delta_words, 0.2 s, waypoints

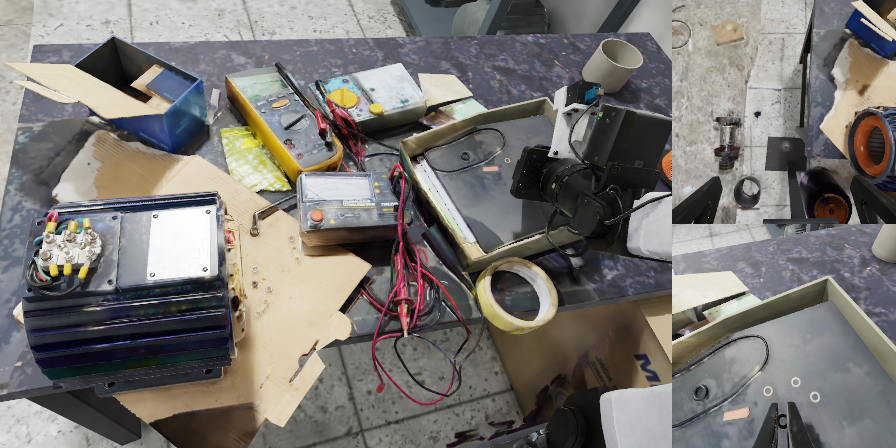R 337 486 425, 3 59 80, 100 4 -6, 8. L -386 252 145, -12 89 45, 97 0 25, 95. Camera 555, 11 85 52, 99 -13 0

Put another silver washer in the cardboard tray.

R right 10 down 14 away 16 tipnear 2 close 3 L right 0
